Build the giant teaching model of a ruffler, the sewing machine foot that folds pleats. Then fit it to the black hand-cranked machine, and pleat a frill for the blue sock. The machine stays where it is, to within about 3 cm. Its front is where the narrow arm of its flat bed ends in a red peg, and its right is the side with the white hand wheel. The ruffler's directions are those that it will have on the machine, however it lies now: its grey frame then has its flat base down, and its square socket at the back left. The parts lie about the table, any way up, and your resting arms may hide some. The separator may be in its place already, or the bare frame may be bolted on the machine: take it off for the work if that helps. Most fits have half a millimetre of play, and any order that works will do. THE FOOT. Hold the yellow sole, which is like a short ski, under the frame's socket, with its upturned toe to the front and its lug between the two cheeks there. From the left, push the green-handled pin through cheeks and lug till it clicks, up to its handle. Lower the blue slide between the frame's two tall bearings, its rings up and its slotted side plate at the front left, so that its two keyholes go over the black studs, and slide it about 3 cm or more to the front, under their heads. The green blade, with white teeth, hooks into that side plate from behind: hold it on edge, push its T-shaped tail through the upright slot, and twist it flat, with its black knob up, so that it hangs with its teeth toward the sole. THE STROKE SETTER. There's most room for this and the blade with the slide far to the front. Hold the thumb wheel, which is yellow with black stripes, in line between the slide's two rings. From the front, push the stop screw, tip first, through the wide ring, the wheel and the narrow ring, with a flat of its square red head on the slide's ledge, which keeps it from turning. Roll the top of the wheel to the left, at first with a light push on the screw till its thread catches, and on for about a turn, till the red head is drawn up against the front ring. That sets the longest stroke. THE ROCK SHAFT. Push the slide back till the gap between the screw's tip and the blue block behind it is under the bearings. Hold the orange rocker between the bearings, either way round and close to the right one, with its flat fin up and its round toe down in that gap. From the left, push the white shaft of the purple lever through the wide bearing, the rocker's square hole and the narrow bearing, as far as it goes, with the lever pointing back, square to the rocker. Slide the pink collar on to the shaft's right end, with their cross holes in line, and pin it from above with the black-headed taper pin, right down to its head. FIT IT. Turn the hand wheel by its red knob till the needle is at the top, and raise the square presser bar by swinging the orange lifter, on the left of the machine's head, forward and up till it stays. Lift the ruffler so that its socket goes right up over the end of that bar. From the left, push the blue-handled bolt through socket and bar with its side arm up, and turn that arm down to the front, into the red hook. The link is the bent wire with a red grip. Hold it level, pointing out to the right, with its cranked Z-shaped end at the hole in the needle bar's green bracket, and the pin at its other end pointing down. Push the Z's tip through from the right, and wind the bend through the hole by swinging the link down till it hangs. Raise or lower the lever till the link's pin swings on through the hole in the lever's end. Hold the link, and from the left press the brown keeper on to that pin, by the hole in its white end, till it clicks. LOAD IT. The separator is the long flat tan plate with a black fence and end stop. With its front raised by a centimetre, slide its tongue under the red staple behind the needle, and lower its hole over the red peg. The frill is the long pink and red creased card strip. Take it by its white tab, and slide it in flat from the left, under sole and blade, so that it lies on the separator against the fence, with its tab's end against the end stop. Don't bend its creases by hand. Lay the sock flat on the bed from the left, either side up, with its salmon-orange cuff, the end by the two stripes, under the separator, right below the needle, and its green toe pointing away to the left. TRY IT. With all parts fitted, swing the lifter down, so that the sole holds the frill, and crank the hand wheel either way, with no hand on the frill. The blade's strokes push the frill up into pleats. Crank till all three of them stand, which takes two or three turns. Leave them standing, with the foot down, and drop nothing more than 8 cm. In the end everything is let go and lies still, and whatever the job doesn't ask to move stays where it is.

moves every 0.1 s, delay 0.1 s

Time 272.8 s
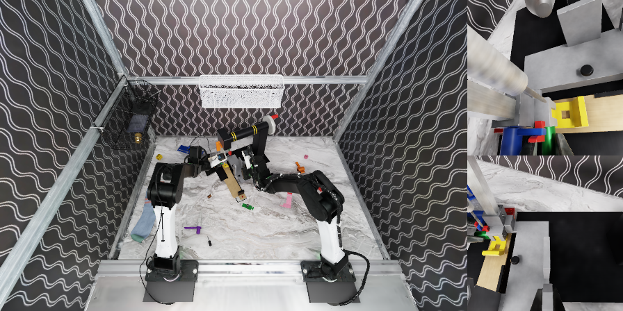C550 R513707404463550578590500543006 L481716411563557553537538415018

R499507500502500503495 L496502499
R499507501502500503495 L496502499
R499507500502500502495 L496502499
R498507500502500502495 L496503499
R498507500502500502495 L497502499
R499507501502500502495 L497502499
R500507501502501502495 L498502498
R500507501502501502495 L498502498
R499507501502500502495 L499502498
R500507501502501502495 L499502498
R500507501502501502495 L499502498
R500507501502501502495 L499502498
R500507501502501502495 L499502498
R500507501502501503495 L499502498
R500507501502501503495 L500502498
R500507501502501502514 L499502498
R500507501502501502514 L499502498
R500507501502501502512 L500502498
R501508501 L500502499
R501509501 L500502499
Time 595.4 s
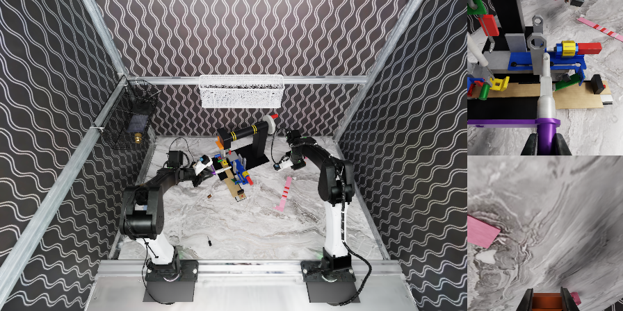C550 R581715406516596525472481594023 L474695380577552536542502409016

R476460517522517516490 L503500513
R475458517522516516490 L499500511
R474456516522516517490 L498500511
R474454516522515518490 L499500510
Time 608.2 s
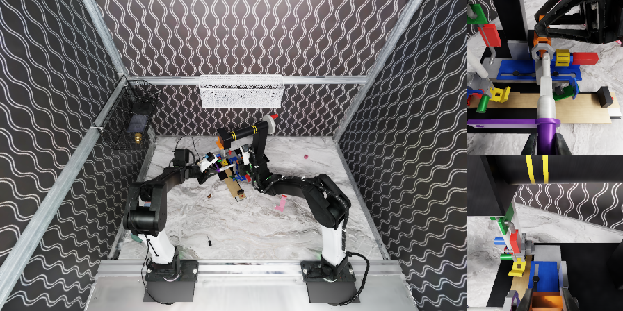C550 R508690402458535584590502544023 L479695384576552538544501410016

L508498510
L509499510
L508499510
L506499509
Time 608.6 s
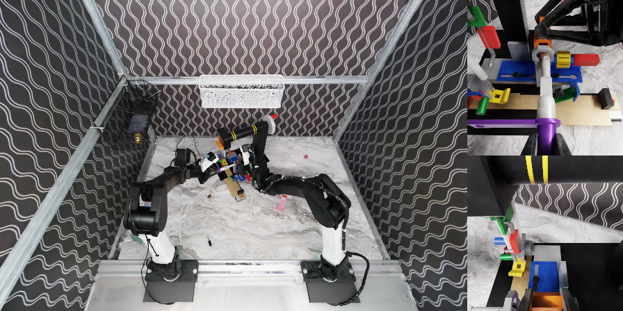C550 R508690402458535584590502544023 L480695384576553538545501410016

L505499509
L505499509
L505499509
L505499509
L503500508
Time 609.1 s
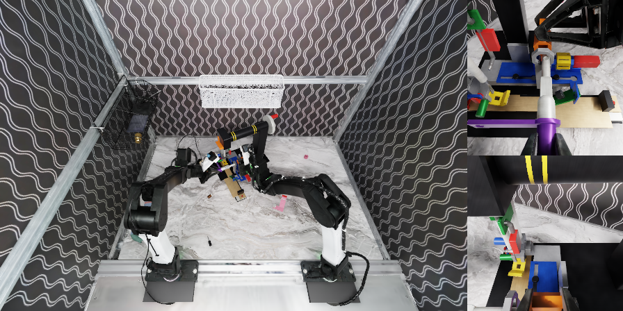C550 R508690402458535584590502544023 L481695385576552538544501410016

L501501506
L499501503
L499500502
hold
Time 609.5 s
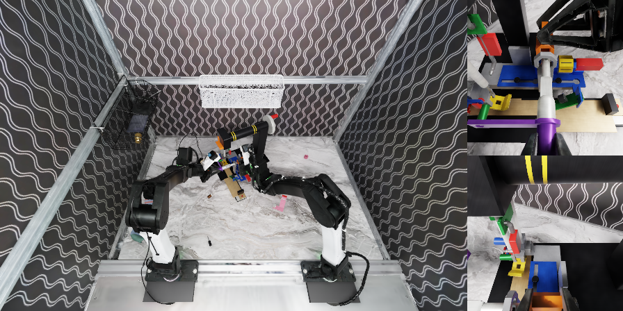C550 R508690402458534584590502544023 L481695386576552538544502410016

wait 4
L501500501
L502500501
L503501502
L504501501
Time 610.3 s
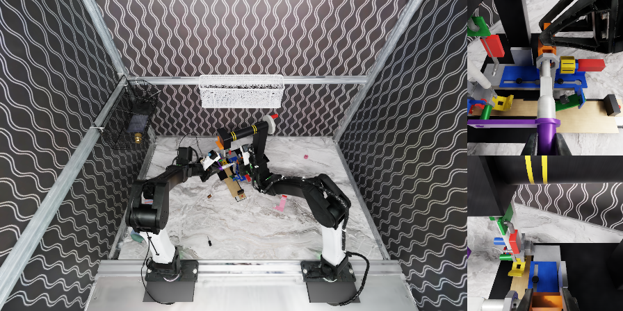C550 R508690402458534584590502544023 L481694387576552539545502411016

L505501501
L505500501
L506500502
L507500502501501500490
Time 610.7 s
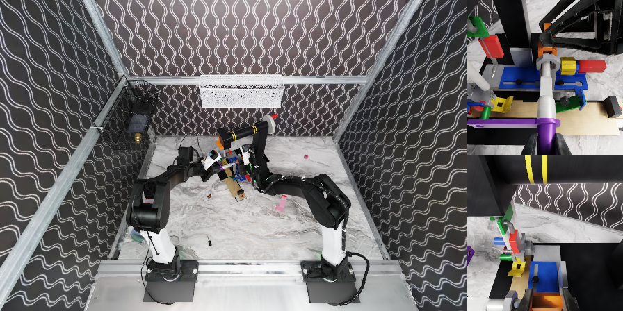C550 R508690402458534584590502544023 L482695387576552539545502410016

L507500503
L507500503
L507500503
L507500502
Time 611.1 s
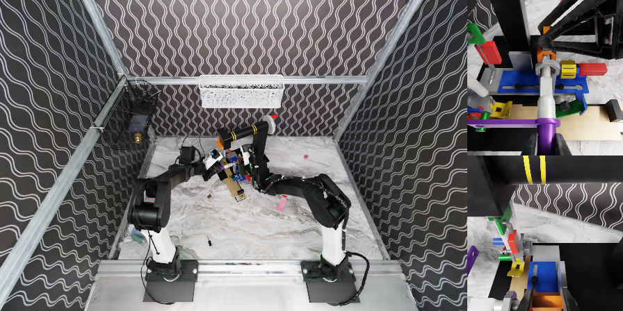C550 R508690402459534584590501543023 L484695388576552539544502410016

L505500502
L504500501
L502500501
hold
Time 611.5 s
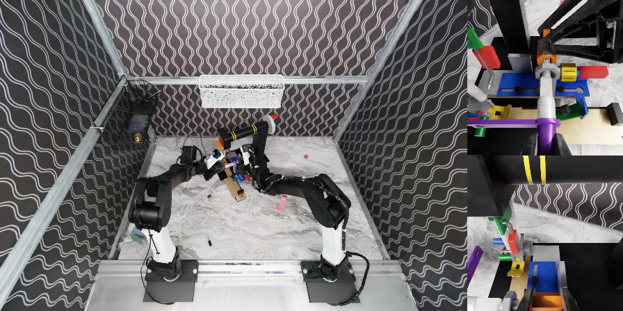C550 R508690402459534584590501543023 L485695389576552539544502410016

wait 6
R500500499501500501490 L501500499501500500490
R499500498 L501500500502501501490
R499500498502500502490 L502500500503501502490
R500501497503500502490 L502500499503501502490
R501502498503501502490 L502500499502500502490
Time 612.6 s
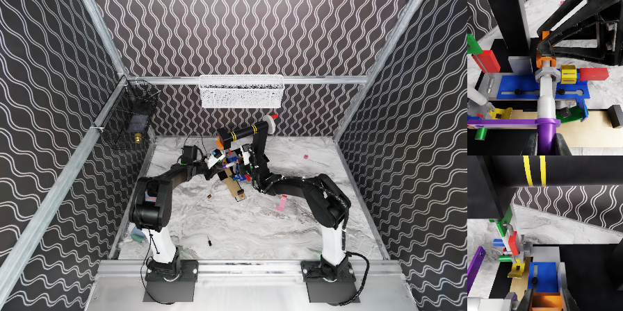C550 R508690402459534585590502543023 L486695389576551539544504410016

R501502497503501502490 L502501499
R501502498503500502490 L503501500
R500502498 L503501500
R500502498 L503500501
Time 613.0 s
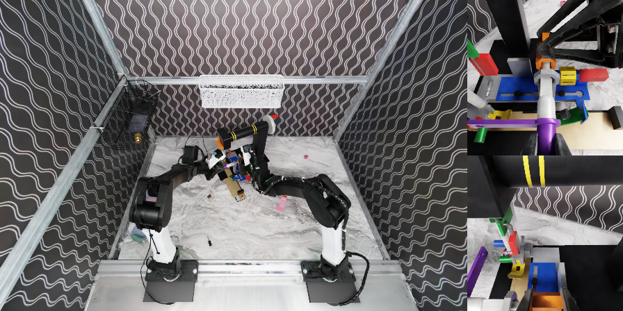C550 R508690402458532585590502543023 L487695389576552539543505410016

R500502498 L503500502
R500502498 L504500503
R500502499 L505501503
L505501503
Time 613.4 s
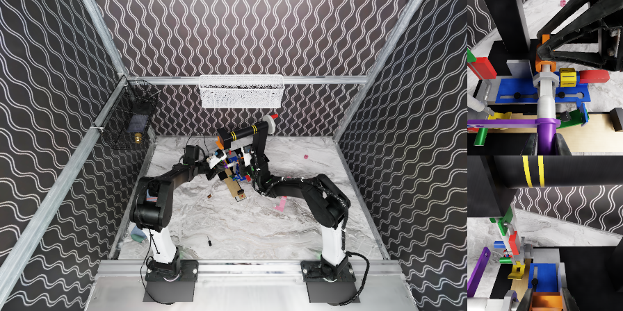C550 R508690402458530586590503543023 L488695390576552540543506410016

L505501503
L503501502
L502501502
hold
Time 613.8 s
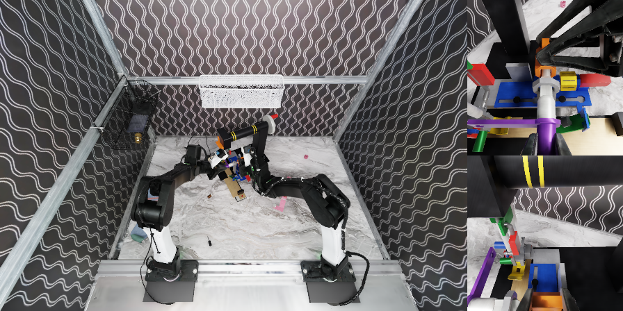C550 R508690402458529586590503543023 L489695390576552540543506410016

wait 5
R500501500 L500501501
R501500500500500501490 L501501501
L502501502
L503501502
L503501502
L503501502
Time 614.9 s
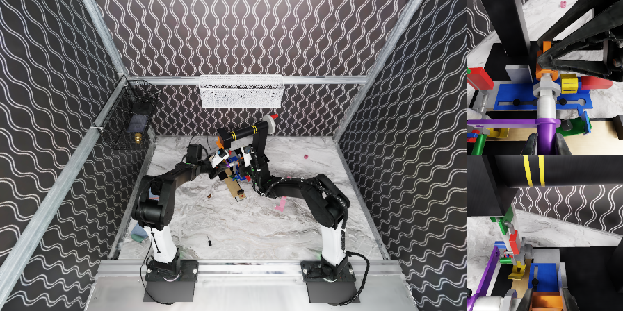C550 R508690401458529586590503544023 L490695391575552540543506410016

L502501502
L502501502
L502501502
L503501502
L503501502
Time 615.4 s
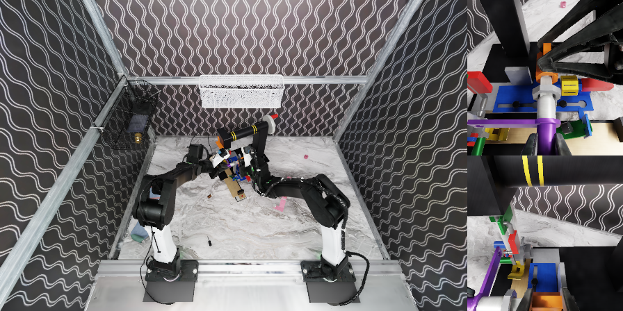C550 R509690401458529586590503543023 L491695391576552540543506410016

L504500503
L503500503
L504501503
L503501502
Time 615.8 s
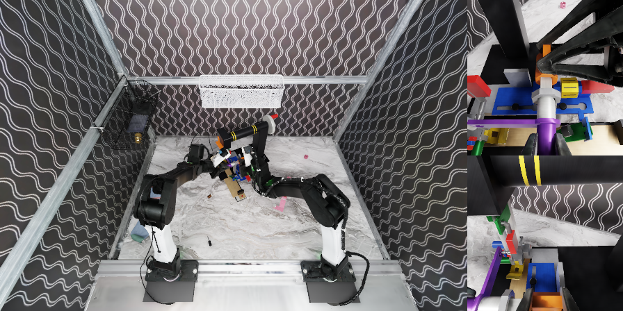C550 R509690402458529586590503543023 L492695392576552539543506410016

L502501502
L502501502
L502501502
L502501502
L502501502
L502501502
L501501502
L501501502
L501501502
L502501502
L501501502
L501501502
L501501502
L501501502
L501501502
L501501502
L500500503502500500490
R498498500 L498500504
R498498500 L498500504
R497498500 L498499504503500500490
R497498500 L498499504503500500490
R497498500 L498499504
R497498500 L500499504
R497498500 L501499504503501500490
R498498500 L502499505503501500490
R498498500 L503499505503501500490
R498498500 L504499505503500500490
R498498500 L504499506503500500490
R498497500 L503499504
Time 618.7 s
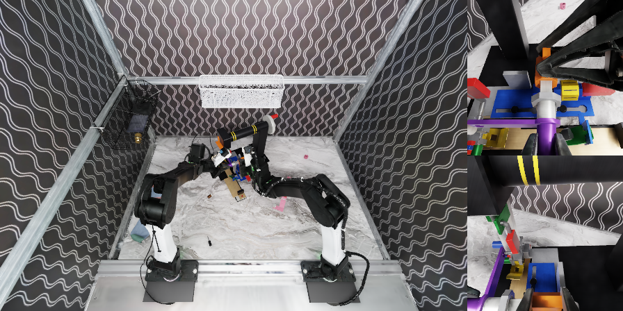C550 R509690402458529586590504543023 L493695392576552539543506410016

R498498500 L501499504
R499498500 L500499503
R499498501 L499499503
R499498501 L499499503
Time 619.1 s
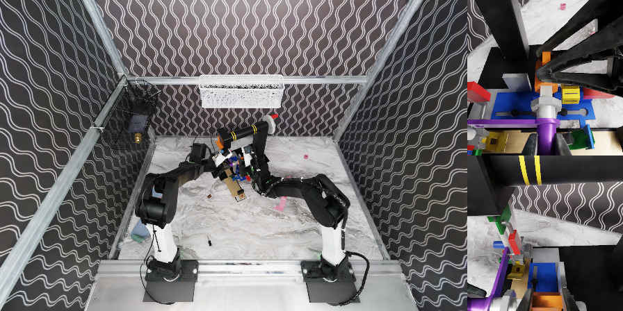C550 R509690402458529586590504543023 L494695393576552540543506410016

R499498501 L499499503
R500498501 L499499503
R500498501 L499499503
R501498501 L499499503
R501498501 L499499502
R500498501 L499499502
R501498501 L499499502
R501498501 L499499503
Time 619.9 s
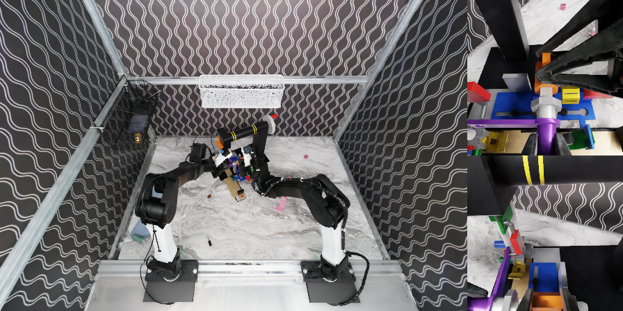C550 R508690401458530586590503543023 L494695393576552540543506410016

R501498501 L499499503
R501498501 L499499502
R500498501 L499499502
L499499503
L499499502
L499499502
R500498501500500501514 L499499502
R500499501500500501514 L499499502
R500498501500500501512 L499499502
R504509498497501498500 L499499502
R507518496495502496500 L499499502
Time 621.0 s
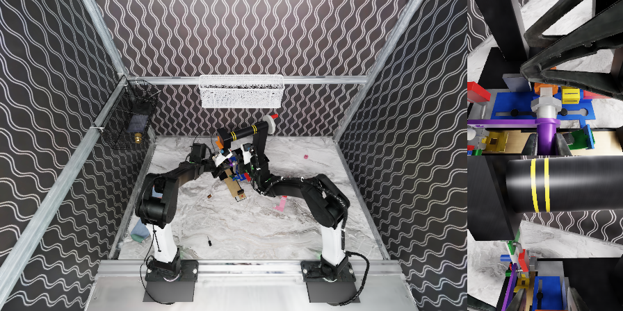C550 R507685403456523587590505544036 L494695393576552540543506410016

R507519496494502496500 L499499502
R506519496494501496500 L499499502
R506518496495501496500 L499499502
R505514497496501497500 L499499502
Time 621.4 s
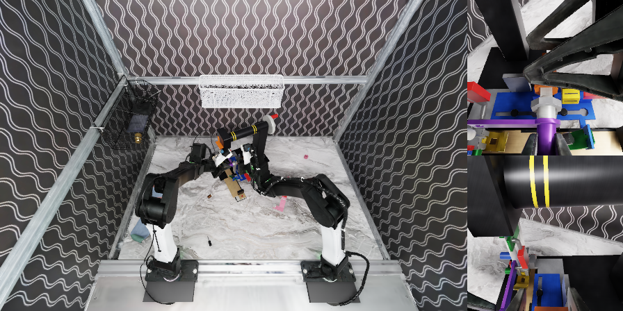C550 R507687402456525586590505544036 L494695393576552540543506410016

R504508498498501498500 L499499502
R502502500 L499499502
L499499502
R501498501 L499499502
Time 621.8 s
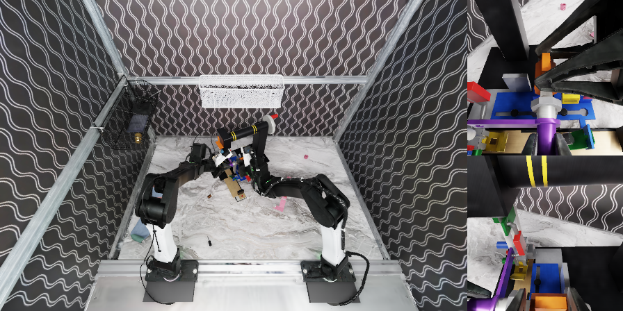C550 R508690401457529585590504544036 L494695393576552540543506410016

R501498501 L499499502
L499499502
L499499502
L499499502
L499499502
L499499502
L499499502
L499499502
L499499503501500499490
L498499503500500498490
L500499502500500497490
L502499502499500497490
L503499502501500497490
L503499503502500498490
L504499503503500498490
L504499503503500499490
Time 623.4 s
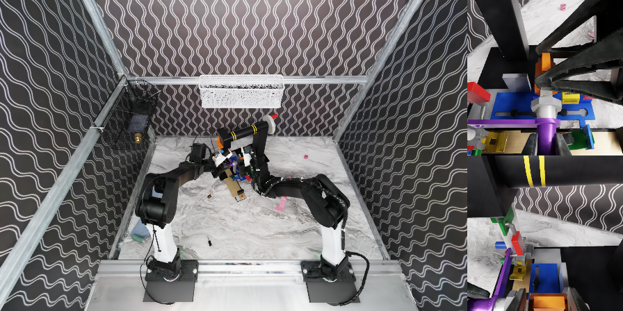C550 R508690401458529586590504543036 L494695393576552539543506410016

L505499504502500498490
L505499504501500497490
L506499504
L507499505500500497490
L508499505
L508499505502501498490
L509499505503501499490
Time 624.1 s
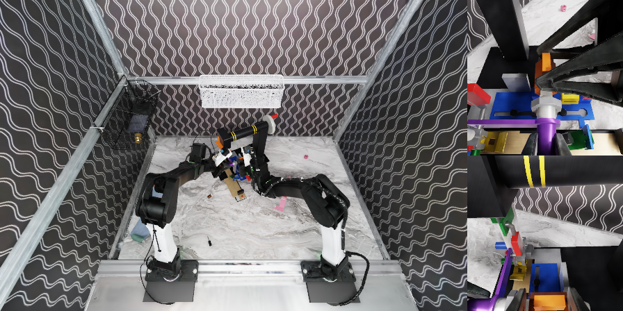C550 R508690401458529586590504543036 L494695393576551539544504410016

L509499505504501500490
L509499506504501500490
L508499505504501500490
L508499505504501500490
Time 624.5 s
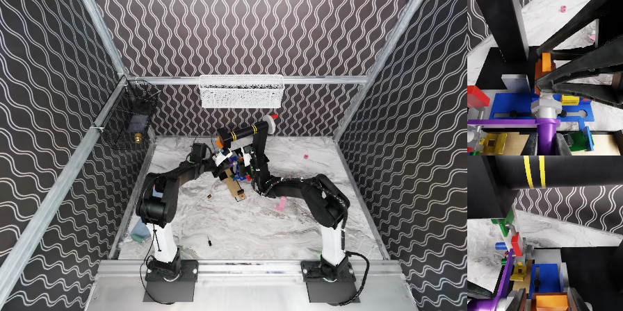C550 R508690402458529586590504543036 L495695393577551539544503410016

L507499505505501500490
L507499505505501500490
L506499504504501500490
L506499504504501500490
L506499504504501500490
L506499504504501500490
L506499504504501500490
L506499504504501500490
L506499504504501500490
L506499504504501500490
L506500504504501500490
L506499504504501500490
L506499504504501500490
L506499504504501500490
L506499504504501500514
L506499504504501500506
L506499504504501500500
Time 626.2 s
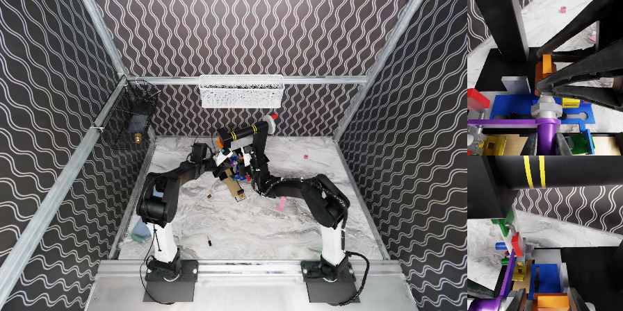C550 R508690402458529586590504543036 L496695394577550540543505410021

L500499498
L497498497
L497498497
L498498496
L500498496
L502498496499501498500
L503498496
L504497496500501497500
L504497497500501496500
L504497497500501496500
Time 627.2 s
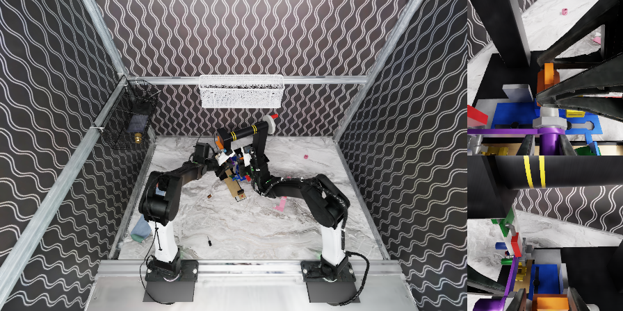C550 R508690402458529586590504543036 L498695395577549541543507410021

L505496497500501496500
L506497497500501496500
L504498498500501496500
L504498498501501497500
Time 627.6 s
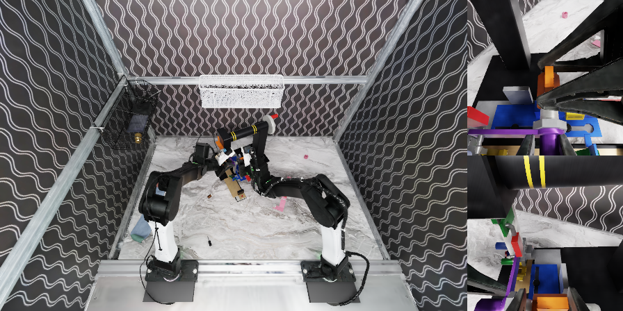C550 R508690402458529586590504543036 L498695395578548541544506410021

L504498498501502497500
L504498498501502497500
L504498498501502497500
L504498498501502497500
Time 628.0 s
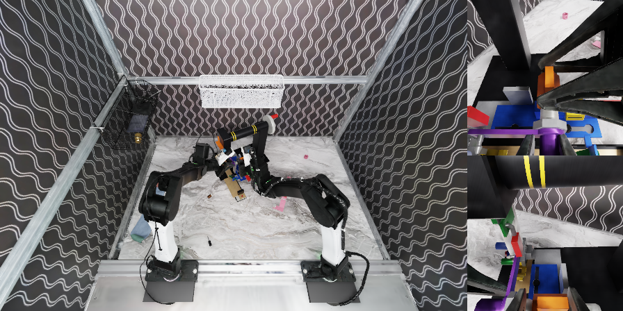C550 R508690402458529586590504543036 L498695395578547542544506410021

L504498498
L504498498
L504498498
L503499498
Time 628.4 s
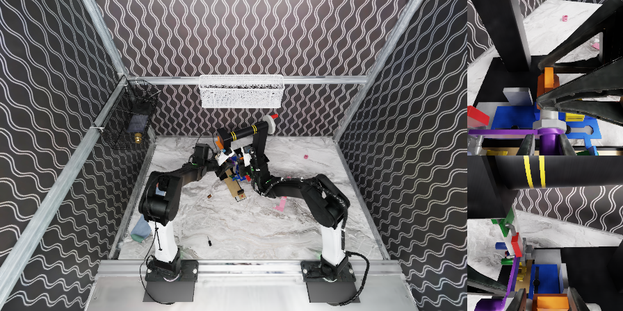C550 R508690402458529586590504543036 L498695395579546542544506410021

L503499498
L503499499
L503499499
L502499499
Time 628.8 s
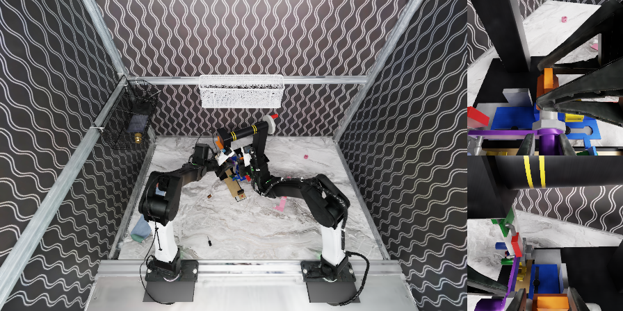C550 R508690402458529586590504543036 L498694395579545541544506410021

L502500499
L502500499
L500503500
L499504500
L499504500498499502500
